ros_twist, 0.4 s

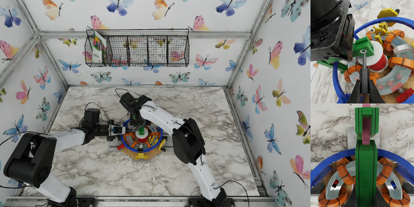R 369 11 111, 30 -1 -95, 0 -100 2, 22. L 321 91 116, 25 -87 -44, -87 0 -49, 15. Camera -122 -60 883, 63 0 -78, 0 -100 0

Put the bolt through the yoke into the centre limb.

right_twist: {linear: {x: -0.003, y: -0.001, z: 0.001}, angular: {x: 0.00, y: 0.02, z: -0.01}}
right_gripper: {position: 0.019}
left_twist: {linear: {x: -0.001, y: 0.000, z: 0.000}, angular: {x: 0.00, y: 0.00, z: 0.00}}
left_gripper: {position: 0.000}
